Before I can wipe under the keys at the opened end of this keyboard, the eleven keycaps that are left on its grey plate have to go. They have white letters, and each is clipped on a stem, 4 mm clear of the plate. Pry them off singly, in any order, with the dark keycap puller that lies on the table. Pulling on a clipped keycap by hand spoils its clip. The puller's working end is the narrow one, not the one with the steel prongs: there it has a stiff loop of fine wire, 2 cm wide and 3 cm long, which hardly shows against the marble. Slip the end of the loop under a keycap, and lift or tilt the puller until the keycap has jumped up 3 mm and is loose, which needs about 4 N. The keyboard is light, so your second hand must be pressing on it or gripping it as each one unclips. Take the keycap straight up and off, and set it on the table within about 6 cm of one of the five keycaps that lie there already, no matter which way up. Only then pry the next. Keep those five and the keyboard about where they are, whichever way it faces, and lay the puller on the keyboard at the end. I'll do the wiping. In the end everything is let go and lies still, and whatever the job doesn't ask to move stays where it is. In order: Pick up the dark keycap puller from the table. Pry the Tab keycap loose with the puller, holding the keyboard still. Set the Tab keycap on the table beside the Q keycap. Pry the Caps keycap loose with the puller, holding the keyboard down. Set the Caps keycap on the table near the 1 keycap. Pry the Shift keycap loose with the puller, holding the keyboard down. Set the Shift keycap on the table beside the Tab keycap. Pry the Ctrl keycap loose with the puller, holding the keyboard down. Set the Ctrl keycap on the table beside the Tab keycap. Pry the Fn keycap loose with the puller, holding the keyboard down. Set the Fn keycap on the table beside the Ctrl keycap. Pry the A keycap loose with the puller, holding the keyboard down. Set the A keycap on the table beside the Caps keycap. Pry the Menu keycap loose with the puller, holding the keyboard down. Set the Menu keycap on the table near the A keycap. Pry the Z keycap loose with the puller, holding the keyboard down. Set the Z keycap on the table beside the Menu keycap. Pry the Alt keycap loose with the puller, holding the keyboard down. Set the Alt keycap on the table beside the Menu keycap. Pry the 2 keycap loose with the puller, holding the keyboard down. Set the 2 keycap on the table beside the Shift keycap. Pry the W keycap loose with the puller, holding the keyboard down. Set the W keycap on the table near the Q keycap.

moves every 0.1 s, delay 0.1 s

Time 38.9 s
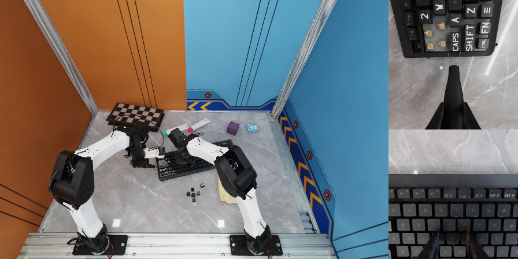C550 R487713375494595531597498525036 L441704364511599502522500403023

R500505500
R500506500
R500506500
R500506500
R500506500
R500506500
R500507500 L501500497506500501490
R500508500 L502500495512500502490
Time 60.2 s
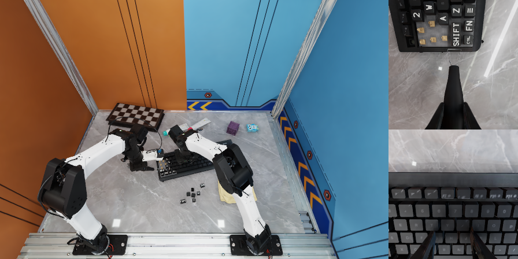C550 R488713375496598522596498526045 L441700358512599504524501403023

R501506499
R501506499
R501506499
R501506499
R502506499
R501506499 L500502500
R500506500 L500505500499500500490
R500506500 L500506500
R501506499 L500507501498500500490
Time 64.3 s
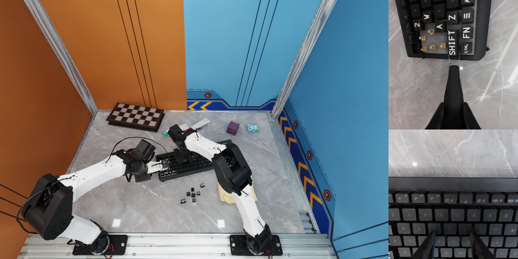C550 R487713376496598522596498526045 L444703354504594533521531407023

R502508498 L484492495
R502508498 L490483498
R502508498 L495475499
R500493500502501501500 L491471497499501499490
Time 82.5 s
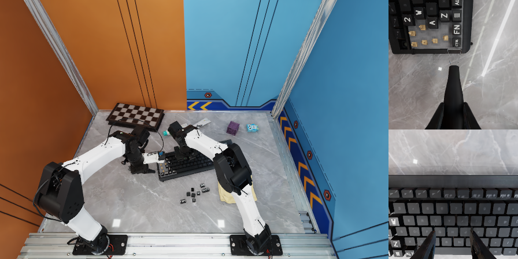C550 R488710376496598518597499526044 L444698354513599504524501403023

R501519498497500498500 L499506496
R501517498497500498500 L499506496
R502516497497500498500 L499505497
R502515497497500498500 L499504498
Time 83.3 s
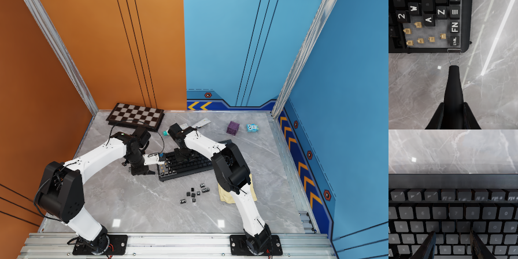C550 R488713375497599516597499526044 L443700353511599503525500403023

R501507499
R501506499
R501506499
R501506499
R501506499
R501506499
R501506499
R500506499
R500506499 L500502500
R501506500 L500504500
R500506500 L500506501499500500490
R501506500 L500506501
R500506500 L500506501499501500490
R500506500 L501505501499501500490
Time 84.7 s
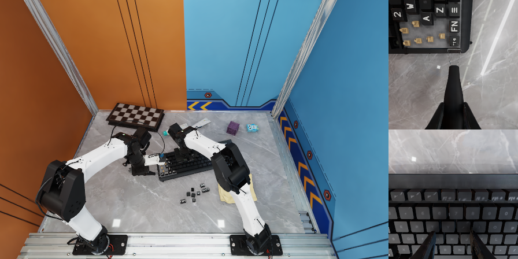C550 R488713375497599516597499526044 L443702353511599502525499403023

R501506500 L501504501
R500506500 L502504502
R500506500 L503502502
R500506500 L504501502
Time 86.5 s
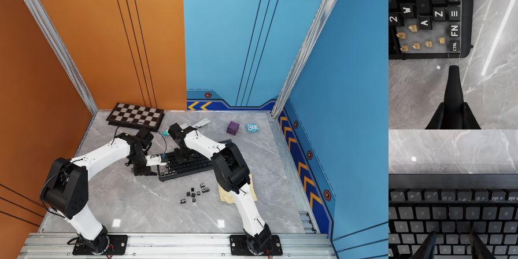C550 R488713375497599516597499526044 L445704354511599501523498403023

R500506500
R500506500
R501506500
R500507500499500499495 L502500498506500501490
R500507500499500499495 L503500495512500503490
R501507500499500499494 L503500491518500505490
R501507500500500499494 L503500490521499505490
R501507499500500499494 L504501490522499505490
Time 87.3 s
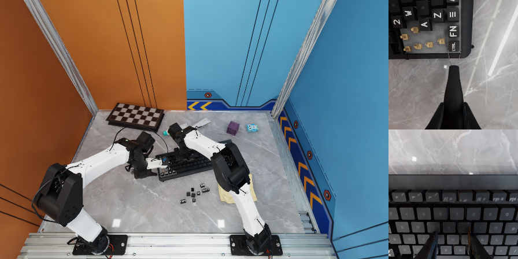C550 R487713376496599516597499526036 L445703352506599516521514403023

R502507499500500498494 L503502491522498504490
R502507499499500498494 L495500492515498502490
R503507499499500498494 L487499493508497500490
R503507498499500498495 L485496495503497499490
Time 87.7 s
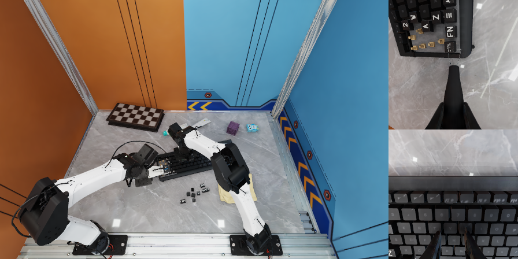C550 R487713376496599516597500526028 L446703350503594533519532407023

R504507499 L485492495
R505507499 L489482496
R505507499500501497500 L493473498
R503492501503500499500 L488468496498498499490
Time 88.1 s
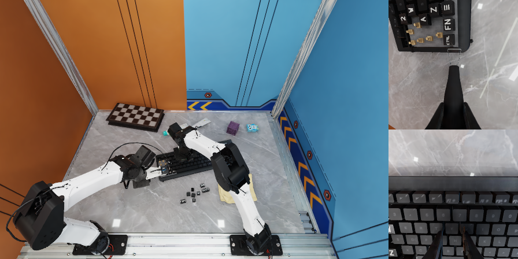C550 R487713376495599516597501526026 L444702348501595531519531407023

R502478503505500501500 L482466495495498497490
R500463505508500504500 L473469490492498496490
R500460505509500504500 L476477488492499497490
R490456498508500503500 L471483482489500497490
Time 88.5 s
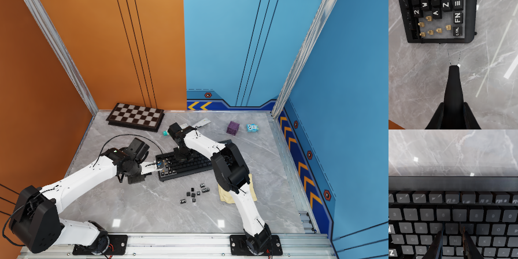C550 R487713376495599516597501526026 L438695348504596526523525406023

R480452490507501503500 L466487479487501496490
R475449487506501503500 L463488479487500495490
R465453481505501503500 L465488478488501495490
R463462476503501502500 L470490477488503495490
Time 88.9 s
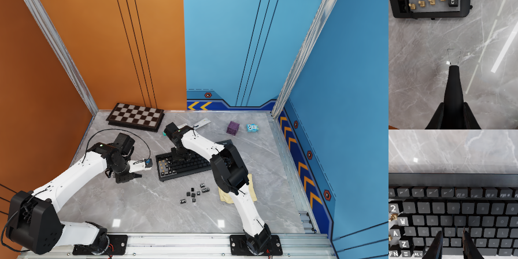C550 R481707373495598518596500527026 L428694344506599513526510404023

R467472475501503500500 L473491479489503495490
R470485473500503499500 L483491483493503496490
R474489474500504498500 L493492487496503497490
R477488477500504499500 L499493491498502498490
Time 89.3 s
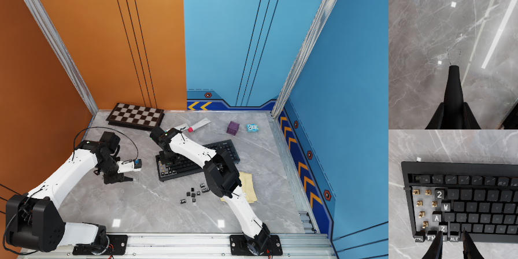C550 R470707365497599516596499529026 L421693341510599504525501403023

R480483484501504500500 L500493493
R485483489502504501500 L500493495
R490485492503504501500 L499493495
R492486494503503501500 L499493496
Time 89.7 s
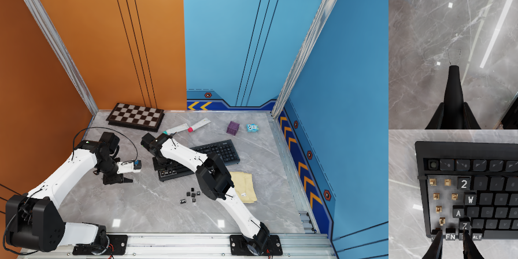C550 R464710361499599514596497527026 L421693340511599502524500403023

R492486495503502502500 L499495497
R491486496503502502500 L499496499
R490487495503502502500 L499498500
R489489494502501502500
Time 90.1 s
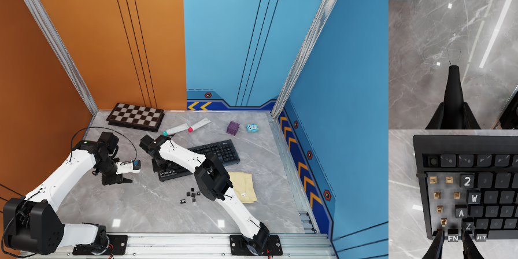C550 R464711360500599514597496526026 L421691339511599503524500403023

R488491493502501502500
R488492493
R489492493
R490489494501500503500
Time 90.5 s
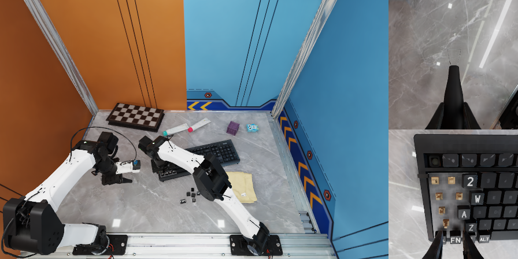C550 R463712360501599515597495525026 L421691339511599503524500403023

R491489493501500503500
R491489494501500503500
R491489494501500503500
R491490494501500503500
R493490496
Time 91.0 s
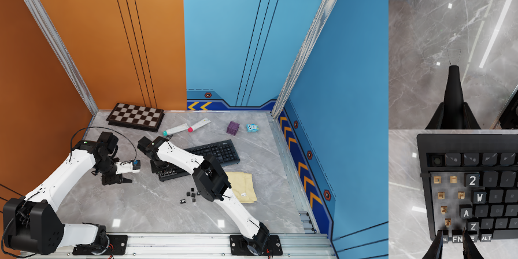C550 R462712358500599515597496526026 L421691339511599503524500403023

R497490500
R501490505
R502491506
R501491505
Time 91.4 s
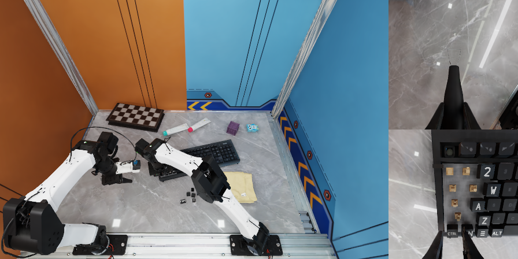C550 R460712357499599514596497526026 L421691339511599503524500403023

R501492504
R501492503
R502494503
R502494502
R502494502
R502494502
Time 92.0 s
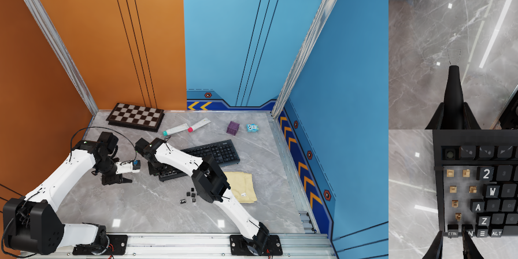C550 R460711357499599515597497526026 L421691339511599503524500403023

R501495501
R501496500
hold
hold
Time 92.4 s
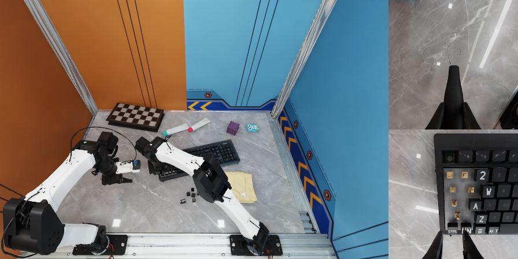C550 R460709358498599516597498526026 L421691339511599503524500403023

R501502499
R501502499
R501502499
R501502499
R501502499
R501502499
R501502499
hold
R499487500502500502500
R498472502504500505500
R496457503506500508500
R496460503505500508500
R504462506503500505500
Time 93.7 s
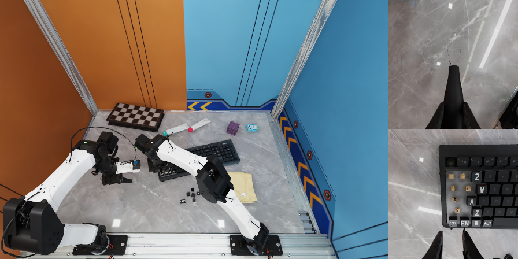C550 R459699358492598520597502526026 L421691339511599503524500403023

R512467509500500501500
R512478509
R521487514499499498500
R530501515497498496500
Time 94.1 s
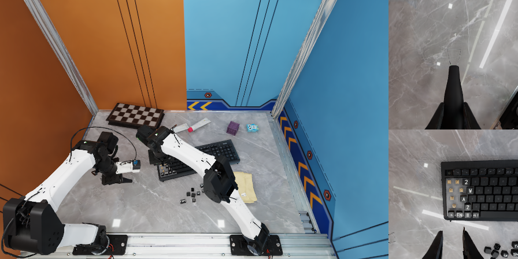C550 R463691362491597522597504524026 L421691339511599503524500403023

R531504515496497496500
R533507517497497497500
R532511517497497498500
R526513514497496499500
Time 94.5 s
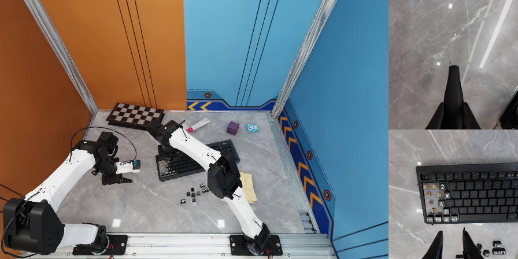C550 R476694367498598518597498522026 L421691339511599503524500403023

R522517517498496501500
R520521519499496501500
R517521517499496502500
R512524516500496503500
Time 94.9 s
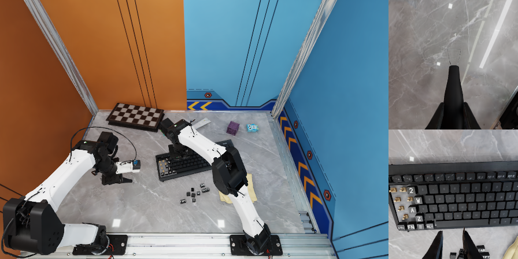C550 R486700371502599514597495522026 L421691339511599503524500403023

R507528515501496504500
R501525510501496504500 L512500508
R495520508502497504500 L525499517
R490512507503497505500 L535500524
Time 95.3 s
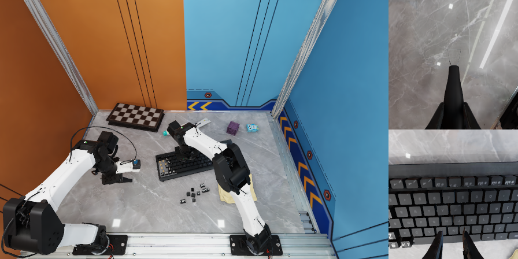C550 R490708374502599514597494523026 L423690341512599504523501403023

R490511506502497504500 L538504527
R492509504501498503500 L530505522499497500490
R492508503501498503500 L527508519499496500490
R494510501500498503500 L523510516500497501490
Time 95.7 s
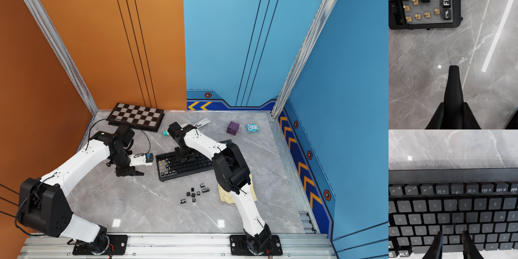C550 R489710375500599516597496524026 L434691349512599503522500402023

R494511500499498502500 L523511514
R494509501499498502500 L519511513
R493507502500498503500 L513508510
R494509501500498502500 L508510507
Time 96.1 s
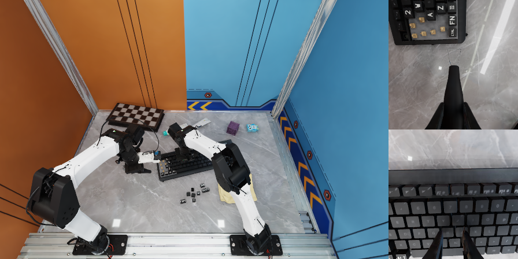C550 R489711375500599516597496524026 L441693352513599503522500403023

R494510501499498502500 L506512504
R495510500499498502500 L505514502
R494509500499498502500 L504516501
R495510500499498502500 L502518499498499502490
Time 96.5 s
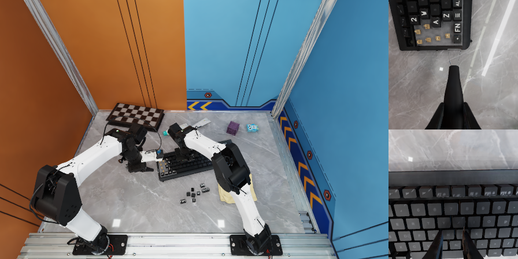C550 R489712375500599517597496524026 L443694354513599505523502403023

R495510500 L501520497497499502490
R495511500499498502500 L501520495497499502490
R495510500499498502500 L501517495497499502490
R495509500 L501513495497499502490
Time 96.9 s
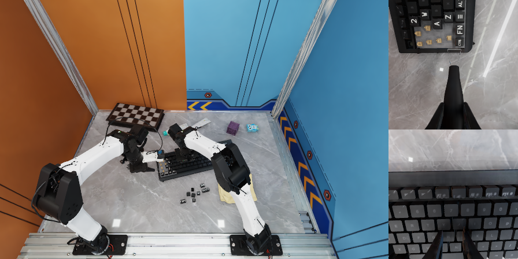C550 R489713375500599517597496524026 L443697355513599505524502403023

R495509500498498502500 L500511495497499502490
R495509500498498501500 L500511495497499502490
R495509500 L500511495497500502490
R495508500 L500511495497500502490
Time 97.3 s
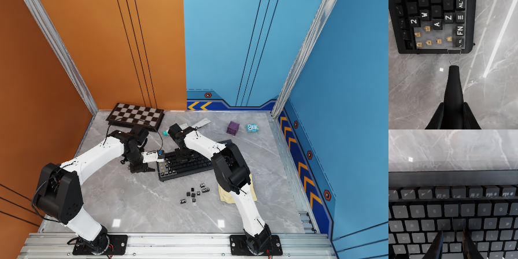C550 R489713375500599517597496524026 L443697355513599506524502403023

R496508500 L499510495497500502490
R497508500 L498507496
R498508500 L499502498
R498507500
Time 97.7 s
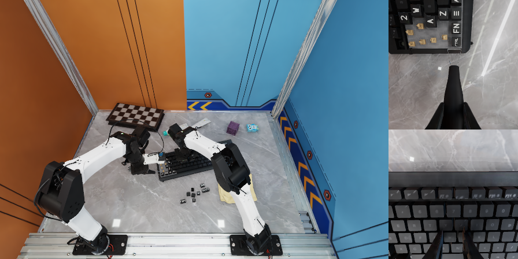C550 R488713375498599517597497525026 L443700354512599503524500403023

R499507500
R500508499
R501507499
R501507498
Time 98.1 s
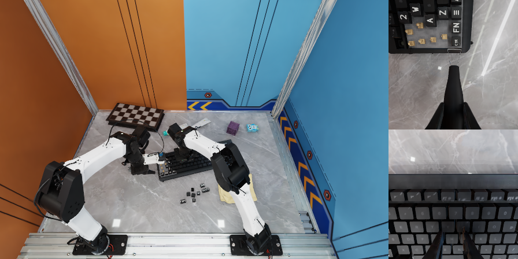C550 R488713376498599517597498526026 L443700354512599503524500403023

R501507498
R501507498
R502507499
R502507499
R501507499 L500502500
R500507500 L500504500499500501490
R500507500 L500506500
R500507499 L500507501498500501490
R501507498 L500508501
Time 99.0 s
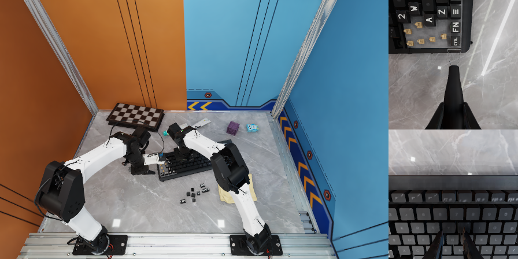C550 R487713376498599516597498526026 L443701353511599502524499403023

R501507499 L501508502
R502507499 L502506502
R502507499 L503506502
R501507499 L503506502
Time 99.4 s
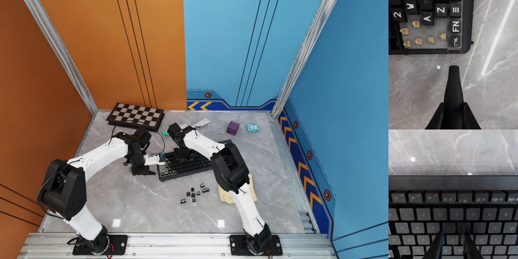C550 R487713376498599516597498526026 L444702354511599501524499403023

R501507498 L503505502
R501507498 L503504502500501500490
R501507499 L503503502
R502507499 L504503502
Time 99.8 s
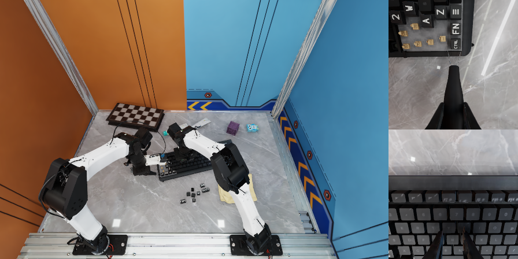C550 R487713376498599516597498526026 L444703354511599501523499403023

R502507499 L504502502
R501507498 L503501502
R501507498 L502501502
R501507499 L501500503
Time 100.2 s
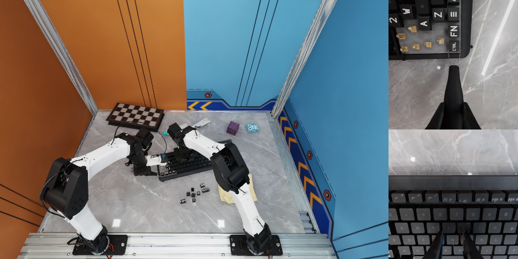C550 R487713376498599516597498526026 L445704354510599501523498403023

R502507499 L501500503
R502507499 L501500503
R501507499 L501500503
R501507498 L501500503
R501507498 L501500503
R501507499 L501500503
R502507499 L501500503
R502507499 L501500502
R501507499
R501507498
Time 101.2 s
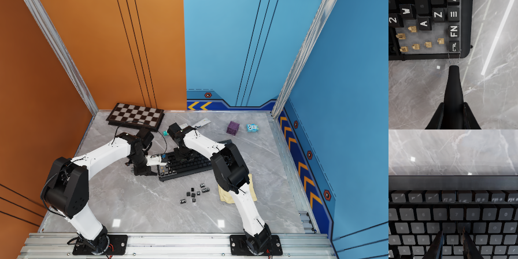C550 R487713376498599516597498526026 L445704354510599500523498403023

R501507498 L500500502
R502507499 L500500503
R502507499 L501500503501500499490
R502507499 L501500503
R501507498 L502500503
R501507498 L502500503
R501507498 L502500503
R501507499 L502500503
R502507499 L502500503
R502507499 L502500503
R501507499 L502500503
R501507498 L502500503
R501507498 L502500503
R501507499 L502500503
R502507499 L502500503
R502507499 L502500503
R501507499 L502500503
R501507499 L502500501
R500508500 L502500499
R500508500 L501500502495501498490
R500507500 L501501505489500497490
R501508500 L501501507483500495490
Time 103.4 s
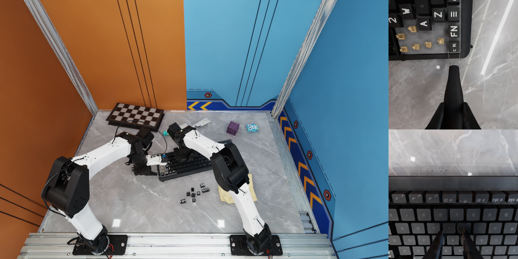C550 R487713376498599516597498526026 L445703354511599496522494403023

R501508499 L500502507480500493490
R501508499 L500503507479500493490
R501508499 L500503507479500492490
R501508499 L495502502486500495490
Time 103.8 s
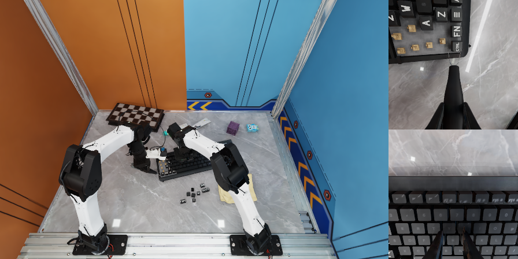C550 R487713376498599516597498526026 L444703357516595474522470407023

R501508499 L488500498493500496490
R501508499 L487497496
R501508499 L486493495
R501508499 L489483495
